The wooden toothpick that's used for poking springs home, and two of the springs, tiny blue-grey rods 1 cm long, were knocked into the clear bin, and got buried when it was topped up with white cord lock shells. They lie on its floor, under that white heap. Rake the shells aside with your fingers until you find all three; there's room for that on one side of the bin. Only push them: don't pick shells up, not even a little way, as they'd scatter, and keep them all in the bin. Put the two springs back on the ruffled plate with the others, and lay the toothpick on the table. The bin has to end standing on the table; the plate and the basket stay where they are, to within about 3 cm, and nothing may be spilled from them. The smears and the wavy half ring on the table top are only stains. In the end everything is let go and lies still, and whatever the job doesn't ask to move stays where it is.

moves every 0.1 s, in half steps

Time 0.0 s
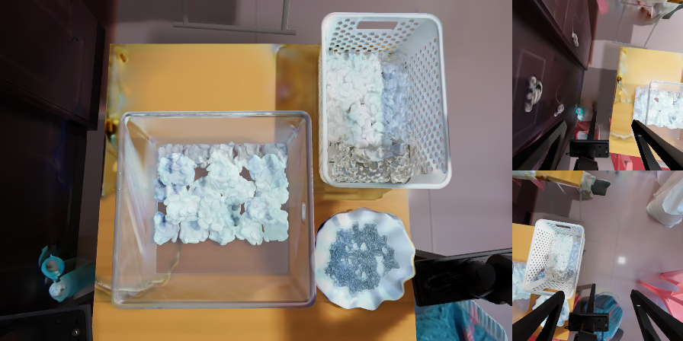C582 R600585291494588547599500514092 L402586266493589545599502512092

L523504497500516500460
L545508495500532500460
L565512494498546500460
L573508495502554500460
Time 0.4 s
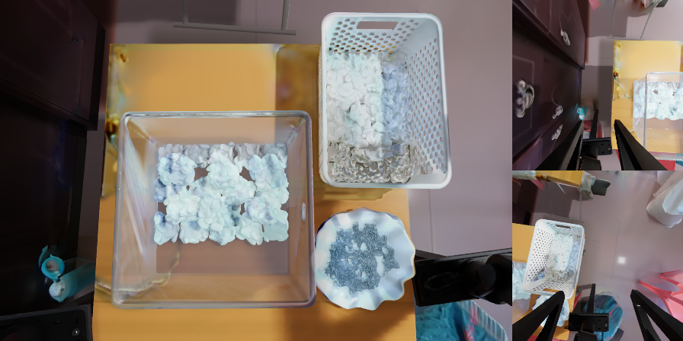C582 R600585291494588547599500514092 L408589265498591542600503499034

L575504495504558498460
L575504495504558498476
L575502493504560497494
L577502493504560497500
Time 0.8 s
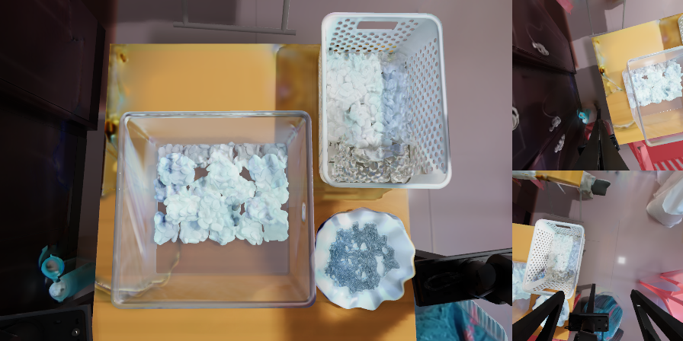C582 R600585291494588547599500514092 L419591263509591540596503472000

L577504493504560497500
L579506495504560497500
L581510496502560496500
L583514498500560498500
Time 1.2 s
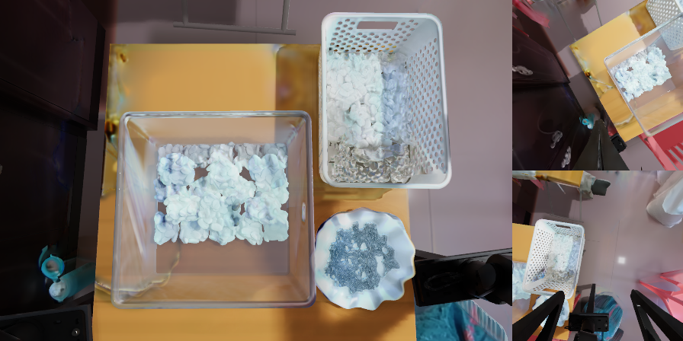C582 R600585291494588547599500514092 L429592262520591536585503447000

L583516498500562498500
L583512496500562496500
L583508496503562494500
L583504494503562494500
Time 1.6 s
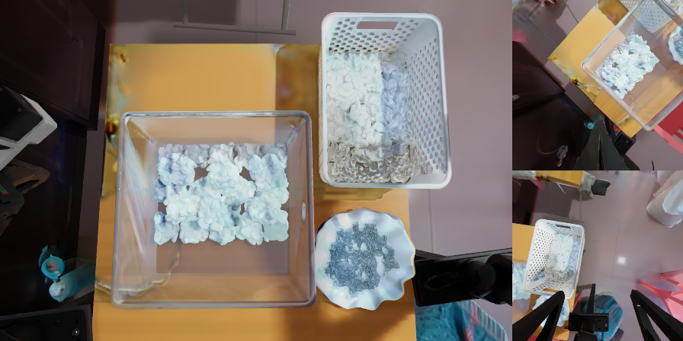C582 R600585291494588547599500514092 L440596260528592526567501425000

L585500494503562492500
L587494496505562493500
L585492494505562493500
L586494492503562492500
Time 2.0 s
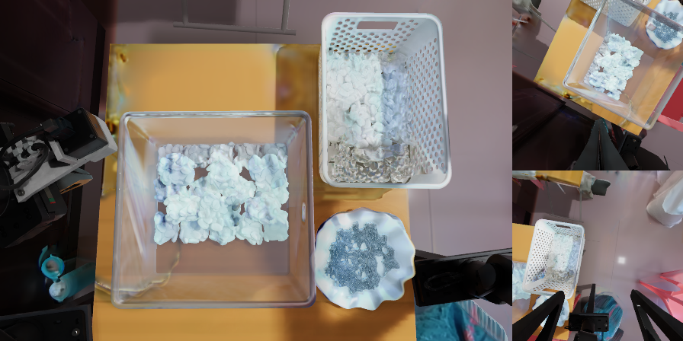C582 R600585291494588547599500514092 L451598260534593517543500410000

L561492493503546492500
L554496488501542492500
L550494486499540494500
L554494486499540494500
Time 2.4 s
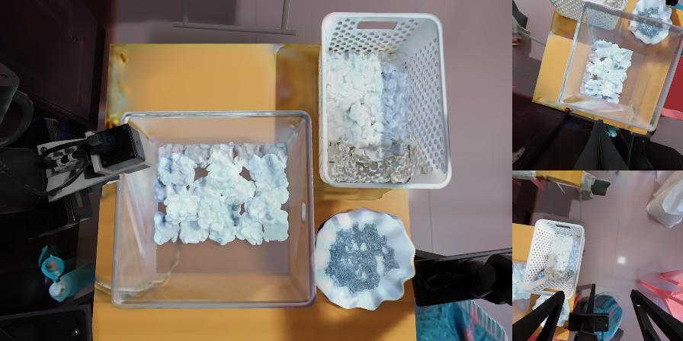C582 R600585291494588547599500514092 L459599260538592511525501403000

L542496487497532494500
L530498482495528495500
L526496481496526498500
L528494481496524498500
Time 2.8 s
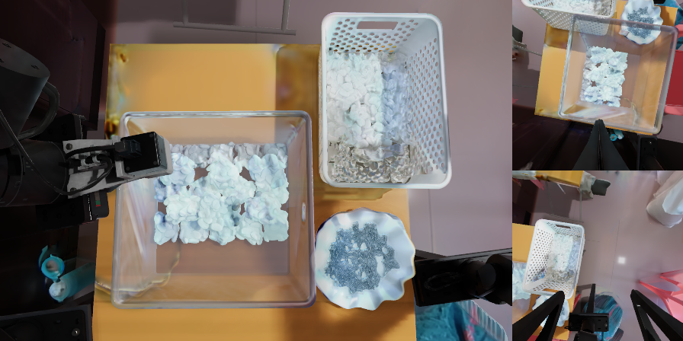C582 R600585291494588547599500514092 L464599260540591508514502401000

L527498479494524499500
L525500479492522499500
L523500479492522499500
L521500476492522499500
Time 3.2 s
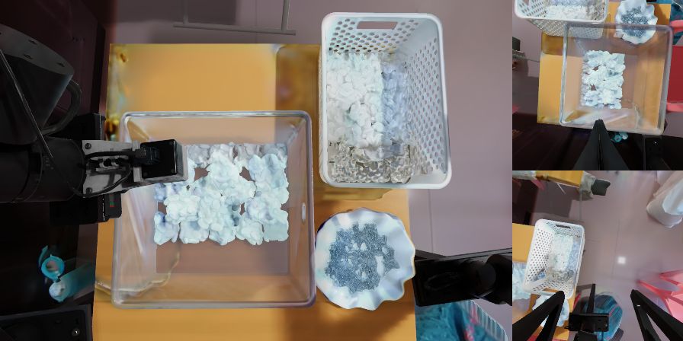C582 R600585291494588547599500514092 L467600260540591505506503400000

L515498478492518499500
L509496479492512499500
L506496481492510499500
L504496480492508499500
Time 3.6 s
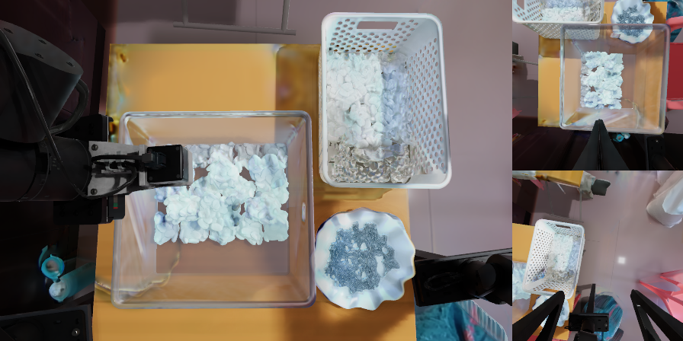C582 R600585291494588547599500514092 L468600260540591504503503400000

L506496481492508499500
L506496481492506499500
L504496482492506499500
L501498488494504499500
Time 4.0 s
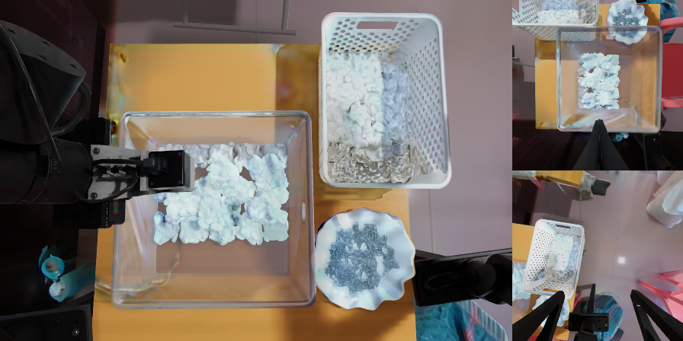C582 R600585291494588547599500514092 L469599258541591500500500400000

L501500494
hold
hold
hold
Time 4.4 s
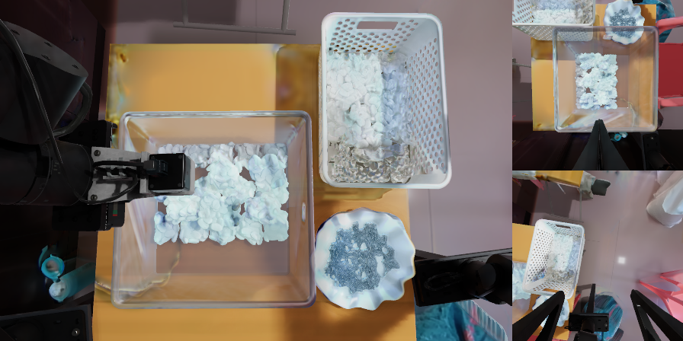C582 R600585291494588547599500514092 L469600257541591498499499400000

hold
L498530504502500504500
L495560507501500510500
L491588507500500516500
L494592517506500517500
L497590526512502516500
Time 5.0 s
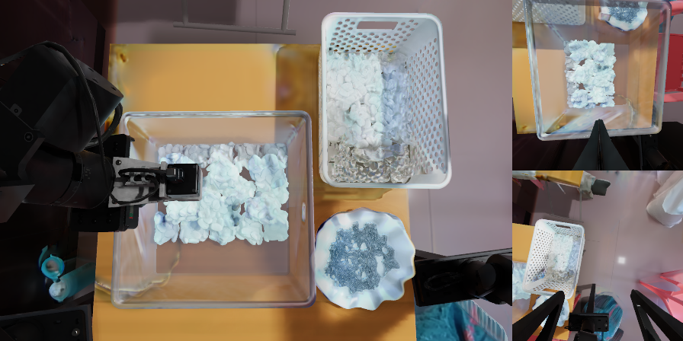C582 R600585291494588547599500514092 L467612255533594493499493400000

L498592532514502514500
L498598532514502516500
L498602534514500518500
L496600532514500518500
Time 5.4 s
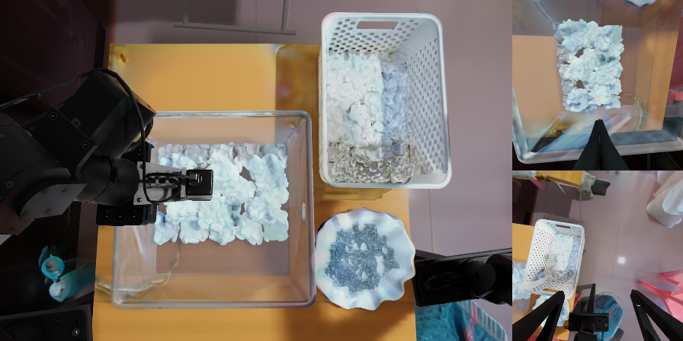C582 R600585291494588547599500514092 L466626256525597493498493400000

L496600532514500518500
L494600532514500518500
L494600532514500518500
L492592529514500514500
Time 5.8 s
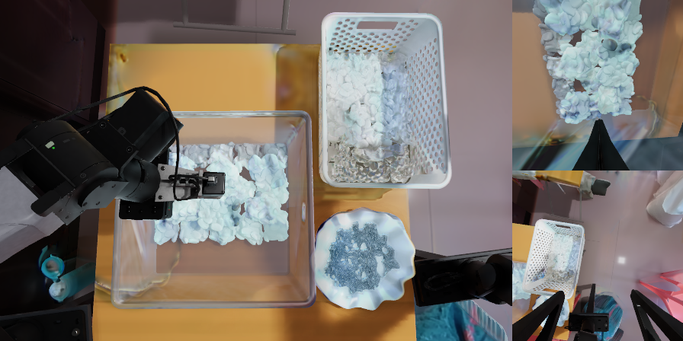C582 R600585291494588547599500514092 L466640258517598493497494400000

L491582527515500510500
L493572525515500506500
L493568523513500506500
L499544508516498502500
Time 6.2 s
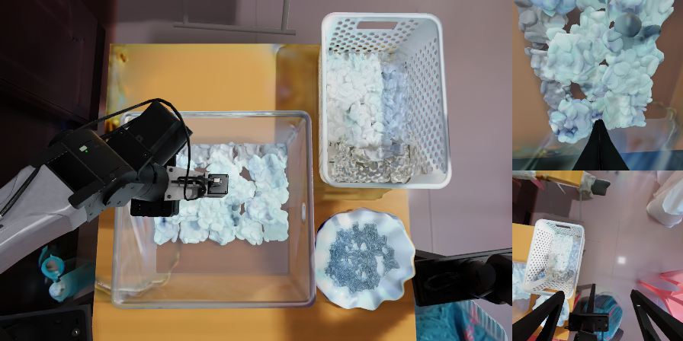C582 R600585291494588547599500514092 L465650259514599496497496400000

L501520492516496498500
L503510476515496496500
L503500472515494496500
L502506484515492496500
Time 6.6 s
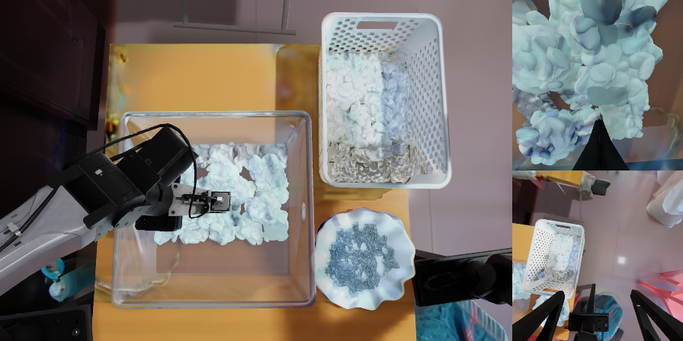C582 R600585291494588547599500514092 L465654253513599496494496400000

L501520494512490497500
L499518492512490497500
L498508482515492496500
L498500468513492495500
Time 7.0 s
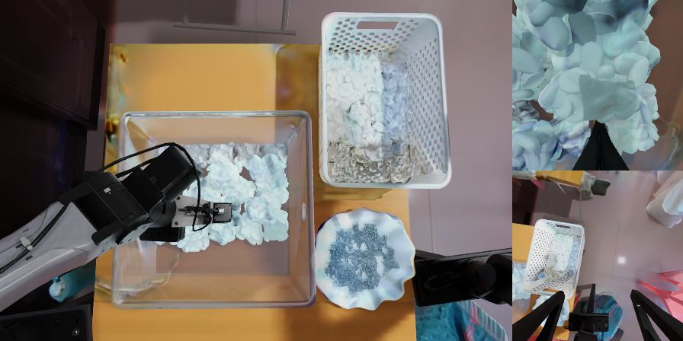C582 R600585291494588547599500514092 L465659248513599496495497400000

L499488460513492493500
L493474461512490497500
L487468460508490501500
L490436485508490501500
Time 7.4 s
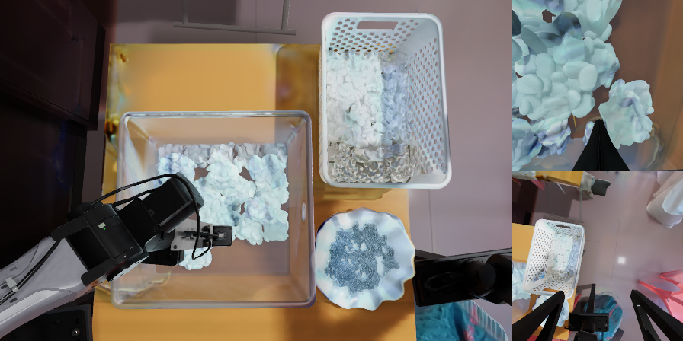C582 R600585291494588547599500514092 L466656241515599498494499400000

L491408505506492499500
L506412531504492500500
L524422549502494498500
L529458560498496500500
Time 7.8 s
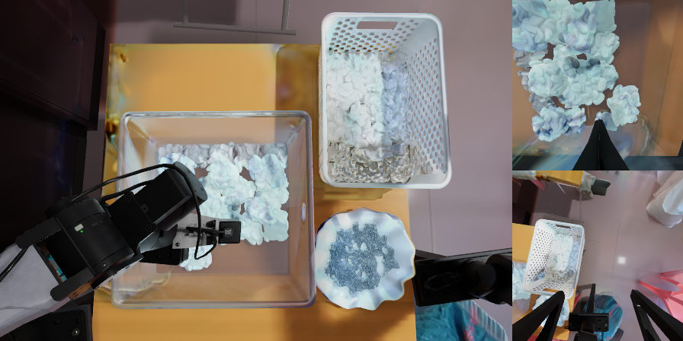C582 R600585291494588547599500514092 L473642246521598501495502400000

L523498563494496503500
L521520561494496503500
L525526561496498500500
L534524567499498494500
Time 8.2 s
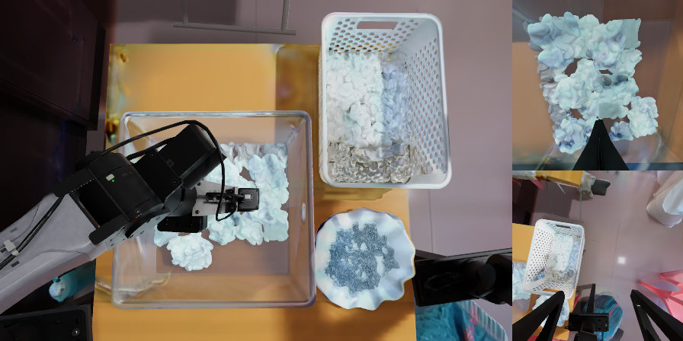C582 R600585291494588547599500514092 L479644256521598499496500400000

L522518549
L505534529
L492548513
L496554500502498500500
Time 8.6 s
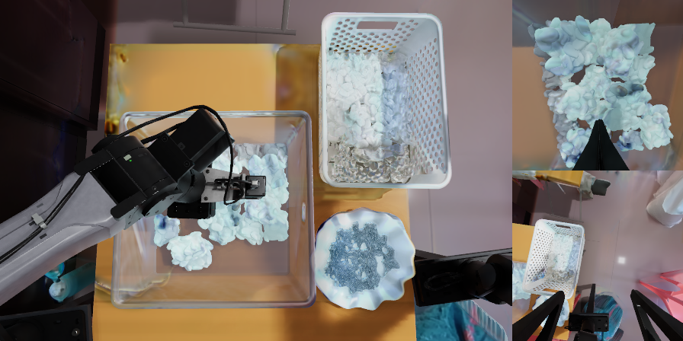C582 R600585291494588547599500514092 L480648259521598497496498400000

L499560490
L509530479506496497500
L512502471511494493500
L514506471511494495500
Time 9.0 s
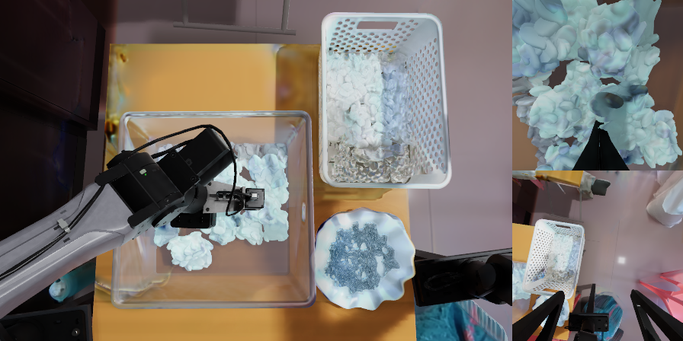C582 R600585291494588547599500514092 L480655253519598495494496400000

L514508486513492495500
L512516497513490495500
L506526499512488497500
L504508484513490495500
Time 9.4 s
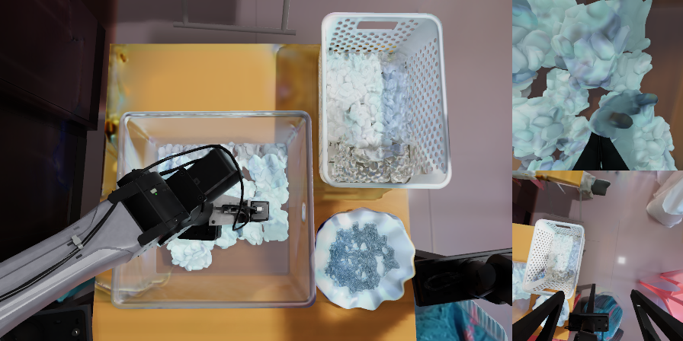C582 R600585291494588547599500514092 L482658249520598496495497400000

L504490470513492493500
L505480460513492492500
L507470459515490490500
L507438479513490492500
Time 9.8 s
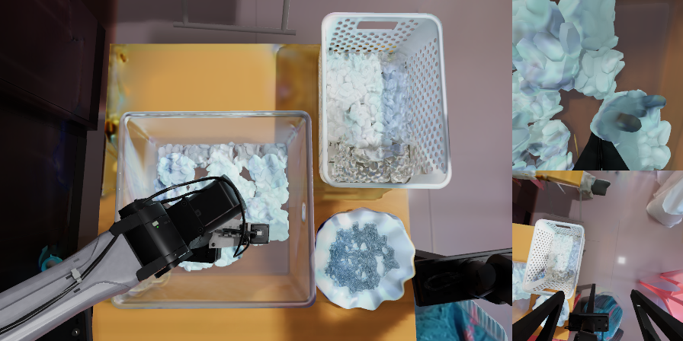C582 R600585291494588547599500514092 L482658240520598496494498400000

L505410495511490493500
L503402512506490497500
L502402518502492500500
L514432536500494496500
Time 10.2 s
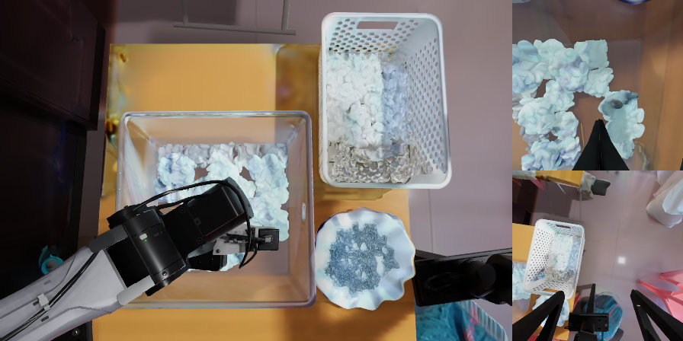C582 R600585291494588547599500514092 L487646241524597499494500400000

L523462547499494492500
L531490558497494490500
L538510567495496489500
L546514568497498488500
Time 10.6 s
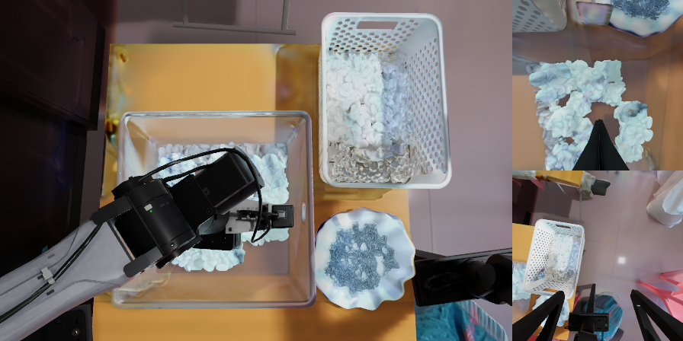C582 R600585291494588547599500514092 L493643250530595498496499400000

L554508571500500484500
L538502551502500486500
L523520539501498488500
L514538532501498490500
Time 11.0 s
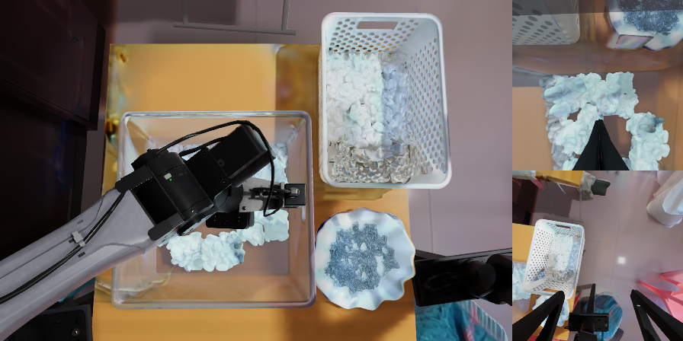C582 R600585291494588547599500514092 L499644255535594496496498400000

L512554532503498490500
L506566531503496492500
L509542505506496487500
L522510485507496479500
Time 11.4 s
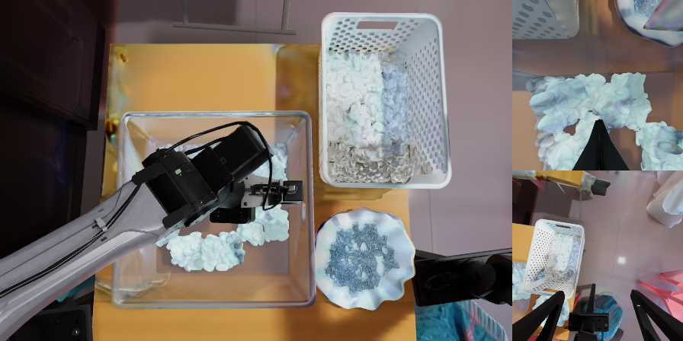C582 R600585291494588547599500514092 L498653256536593495496496400000

L527496473507496473500
L534478470508496467500
L537480476508494465500
L537488490509494463500
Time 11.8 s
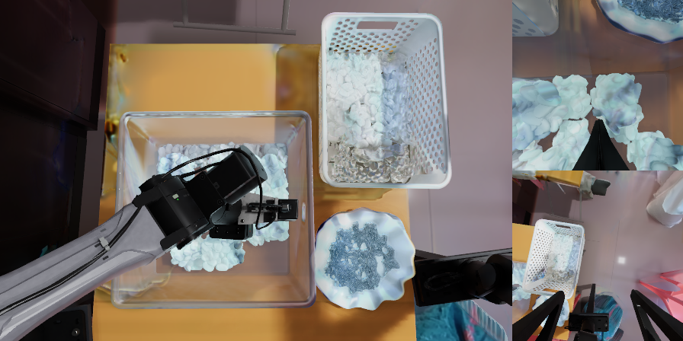C582 R600585291494588547599500514092 L499657249542590494495496400000

L535486492508492467500
L534480486508494469500
L529470473511494477500
L524464467512492483500
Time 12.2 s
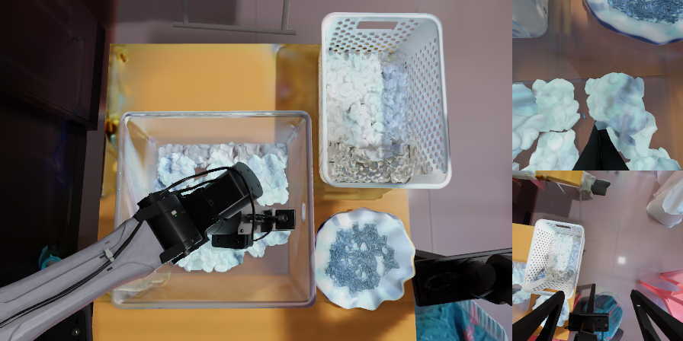C582 R600585291494588547599500514092 L501660244548588494495496400000

L513458461511492491500
L500454466509490495500
L505418493509488493500
L508388513509490491500
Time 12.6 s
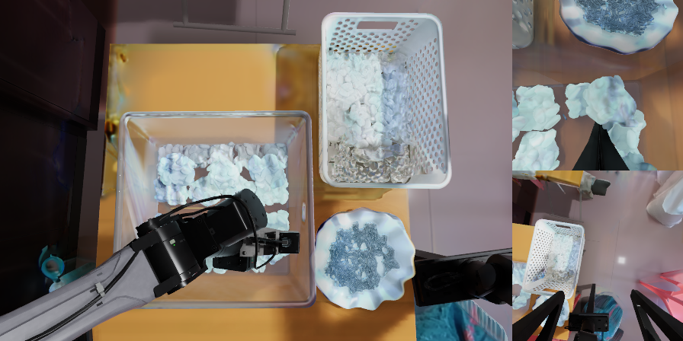C582 R600585291494588547599500514092 L502656238548588495494497400000

L483390522506492501500
L461398525505494511500
L423430521503494523500
L398456526505494529500
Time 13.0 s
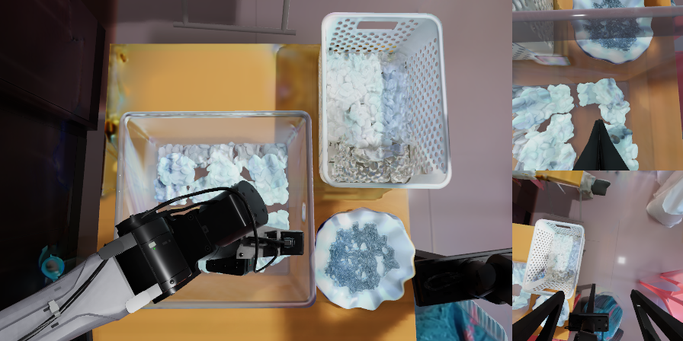C582 R600585291494588547599500514092 L499643239545589494495496400000

L390472527506494531500
L415474524507496523500
L429472522510498519500
L439470523510498515500
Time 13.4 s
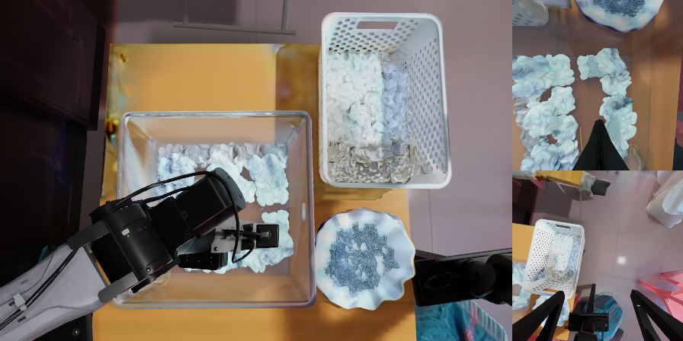C582 R600585291494588547599500514092 L488643240533594493495494400000

L445468526510498513500
L449466526511498509500
L457468525511498507500
L461470521511498507500
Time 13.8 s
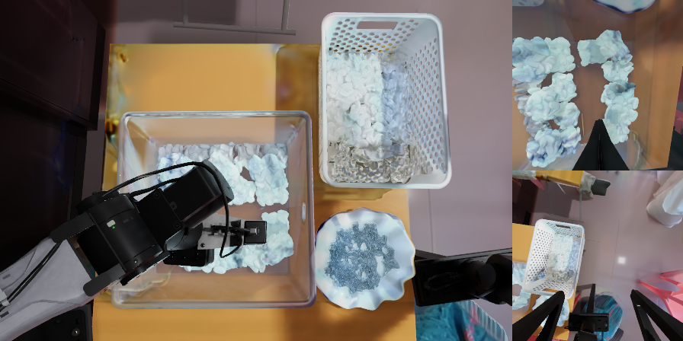C582 R600585291494588547599500514092 L482642242527596493495494400000

L465470522511496505500
L467470522511496505500
L467470522511496505500
L467470522513496506500
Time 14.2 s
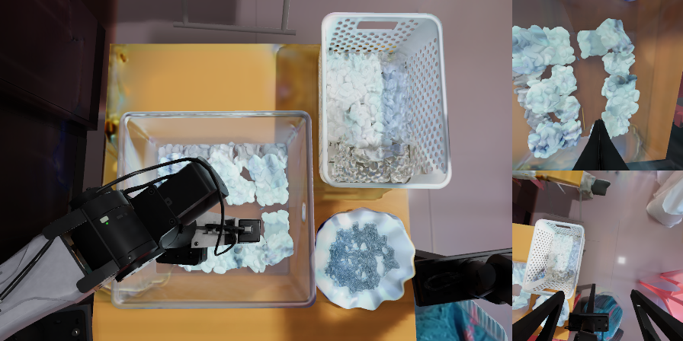C582 R600585291494588547599500514092 L479641242524597493495494400000

L473470521512496503500
L478472519512496501500
L481474520512496499500
L484474518512496499500
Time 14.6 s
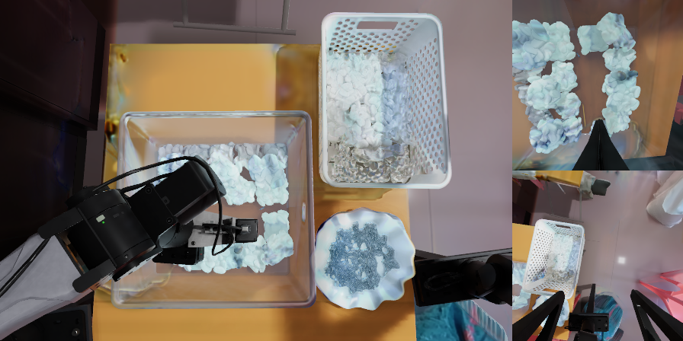C582 R600585291494588547599500514092 L478641243522597493495494400000

L486474518510496499500
L486476518510496499500
L488478515510496499500
L493486509506498499500
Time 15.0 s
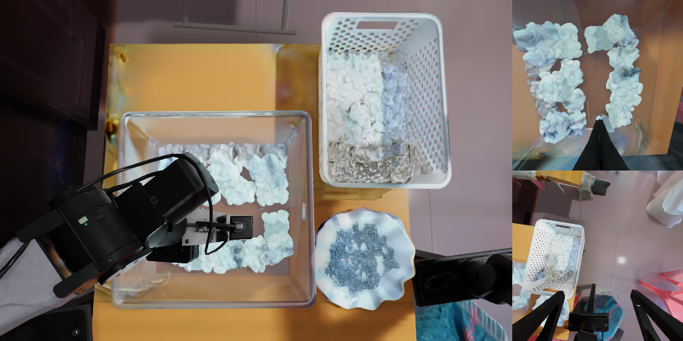C582 R600585291494588547599500514092 L476638245523597498496499400000

L496496503
L498504500
L498506500
L498506498
L498506498
L500506498
L500506498
L498506498
L500506498
L500506498
L500506498
L500506498
L498506498
L500504498
L500504498
L500504498
L500504500
L530512504499500488500
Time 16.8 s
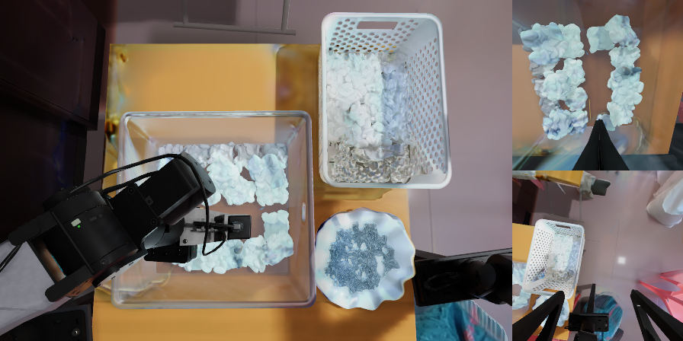C582 R600585291494588547599500514092 L476637245523597499496499400000

L560520507499500476500
L568522508499500474500
L589522515498500464500
L603520516499498458500
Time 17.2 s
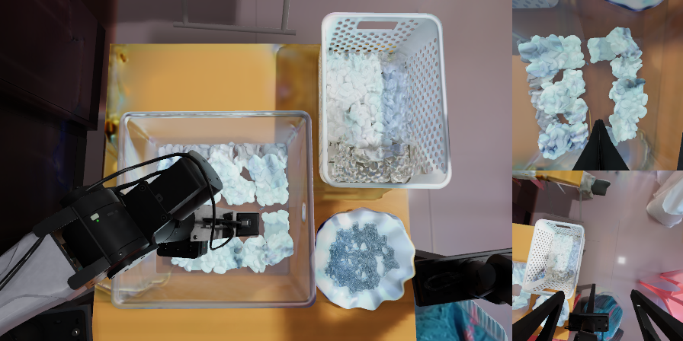C582 R600585291494588547599500514092 L482641246532595497496498400000

L595514515499498460500
L601518512499498458500
L610520509498498453500
L606518505497500457500
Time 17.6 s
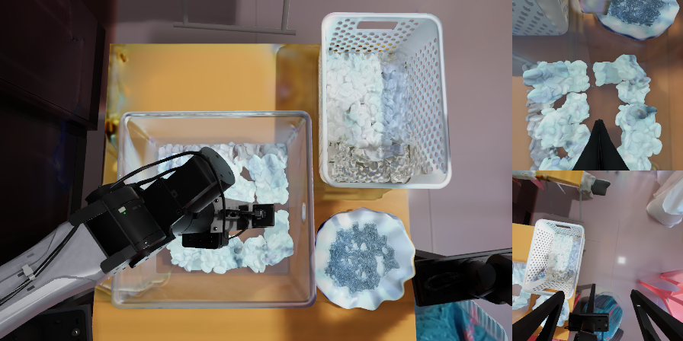C582 R600585291494588547599500514092 L492647248545589496497497400000

L595530497494500463500
L583534494496502469500
L565526494497500475500
L555526497498500480500
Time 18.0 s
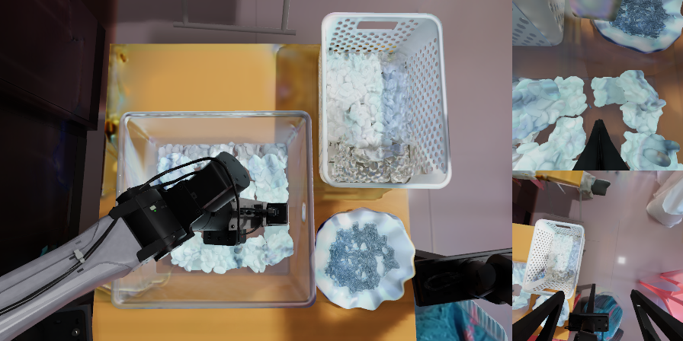C582 R600585291494588547599500514092 L499654247552585494497495400000

L548522500500500484500
L544520499500500486500
L536522498499500488500
L535516496499502488500
